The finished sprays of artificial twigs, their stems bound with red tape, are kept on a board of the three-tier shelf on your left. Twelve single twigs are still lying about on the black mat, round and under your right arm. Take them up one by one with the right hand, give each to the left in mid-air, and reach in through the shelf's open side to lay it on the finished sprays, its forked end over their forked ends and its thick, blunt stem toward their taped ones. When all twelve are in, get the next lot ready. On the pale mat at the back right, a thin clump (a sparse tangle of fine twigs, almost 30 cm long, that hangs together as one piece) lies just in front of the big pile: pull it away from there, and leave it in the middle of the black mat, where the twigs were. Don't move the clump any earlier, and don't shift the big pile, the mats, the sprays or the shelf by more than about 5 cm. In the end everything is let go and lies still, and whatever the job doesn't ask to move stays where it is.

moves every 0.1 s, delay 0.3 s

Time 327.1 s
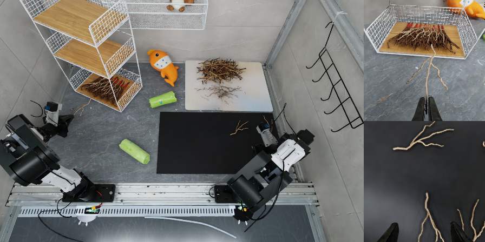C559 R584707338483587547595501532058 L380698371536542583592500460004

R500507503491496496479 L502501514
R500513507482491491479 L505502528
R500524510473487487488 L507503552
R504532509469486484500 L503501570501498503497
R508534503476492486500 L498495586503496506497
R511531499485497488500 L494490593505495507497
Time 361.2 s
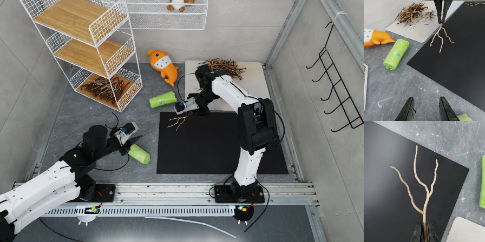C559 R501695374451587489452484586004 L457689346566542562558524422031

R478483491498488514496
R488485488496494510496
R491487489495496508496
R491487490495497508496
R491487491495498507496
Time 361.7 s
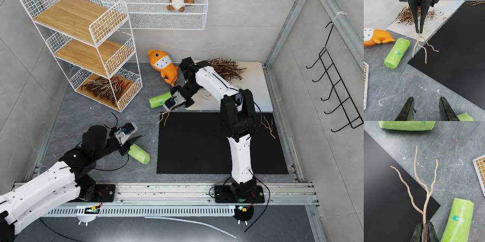C559 R488694378443580481435470569004 L457689346566541563558525423031

R492489493496499507496
R493492495497499505496
R495495497498500503496
R497497498
hold
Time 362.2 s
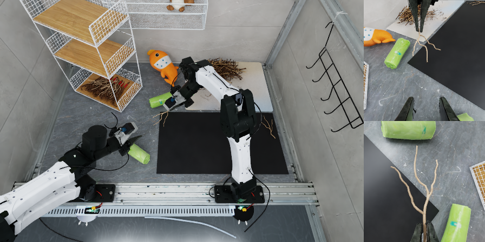C559 R487691376439576477435469569004 L457689346566541563558525423031

hold
hold
hold
L512503510
L524507519500499499500
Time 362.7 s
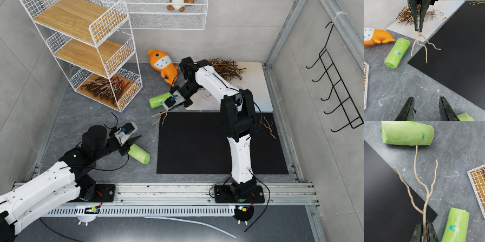C559 R486690375438575476435469569004 L457689346566541563558525423031

L534505527
L539496531504499496500
L537477533508498492500
L535464533512498489500
L525467524510498490500
L516475514507499493500
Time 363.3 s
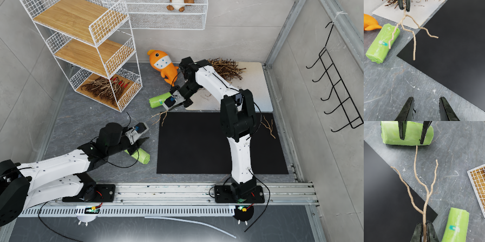C559 R486690375438575476435469570004 L465700352563551559556522420031

L510481507505499495500
L509484505504500496500
L508485504503500496500
L508486504503500496500
L507489504502500497500
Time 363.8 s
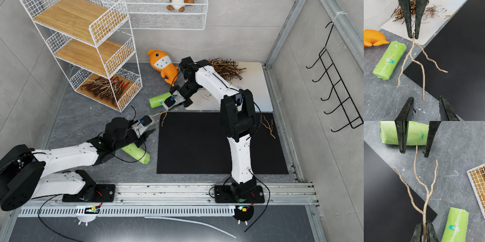C559 R486690376438575476435469570004 L469695357564544563558525423031

L504493502
L501498501
hold
hold
hold
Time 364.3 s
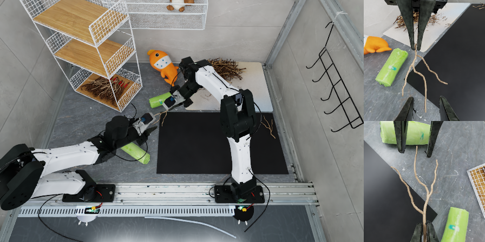C559 R486691376438575476435469570004 L471692359566540564559525423031

hold
L501503500
L501505502
L501505502
L501502501
hold
L500498501
L500498501501500499469
L500499501501500499469
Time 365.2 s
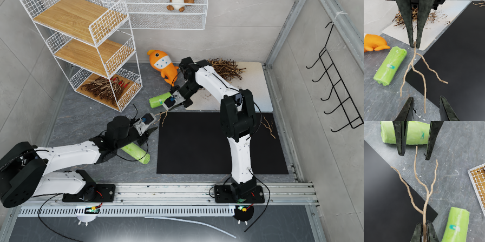C559 R486691376439575476435469570004 L472693359565542563559524423031

L500499500501500499487
hold
hold
hold
hold
